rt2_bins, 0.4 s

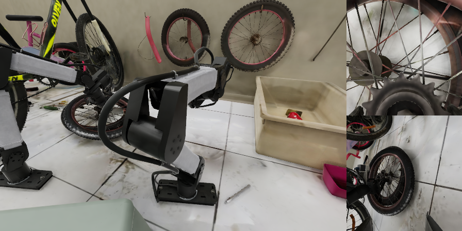R 253 -275 271, 69 62 -39, 5 -57 -82, 51. L 397 163 136, 61 19 -77, -13 -93 -34, 81. Camera -331 -301 494, 87 9 -48, 10 -100 -1

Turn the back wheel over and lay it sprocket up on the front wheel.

0 128 128 128 128 128 128 114 127 127 135 123 126 127 0
